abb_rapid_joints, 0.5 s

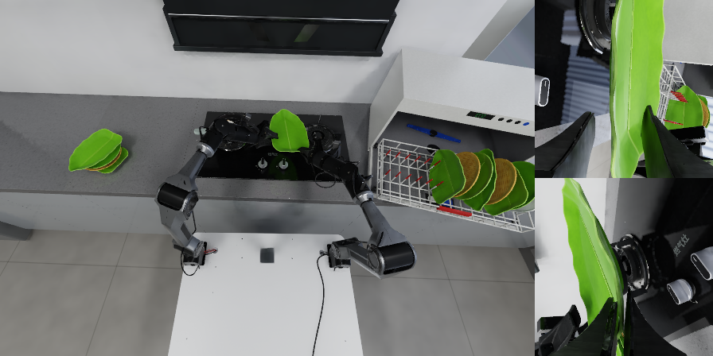R joints 12 66 -51 61 29 33, 327 -130 172, 71 58 -41, -42 -11 -90, 5. L joints -22 98 -92 -56 57 -16, 367 -9 191, 26 -82 -51, 8 -51 86, 36. Camera -177 6 865, 48 0 -88, 1 -100 1
T_ROB_R: MoveAbsJ [12.2,66.5,-50.8,60.9,28.6,33.1], vmax, fine, tool0;
T_ROB_R: g_MoveTo 4.5;
T_ROB_L: MoveAbsJ [-21.6,98.1,-91.9,-56.3,56.6,-16.3], vmax, fine, tool0;
T_ROB_L: g_MoveTo 35.5;

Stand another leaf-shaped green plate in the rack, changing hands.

T_ROB_R: MoveAbsJ [12.2,65.9,-50.6,60.6,27.8,32.9], vmax, fine, tool0;
T_ROB_R: g_MoveTo 0.0;
T_ROB_L: MoveAbsJ [-20.3,97.6,-91.6,-56.1,58.7,-18.3], vmax, fine, tool0;
T_ROB_L: g_MoveTo 36.2;
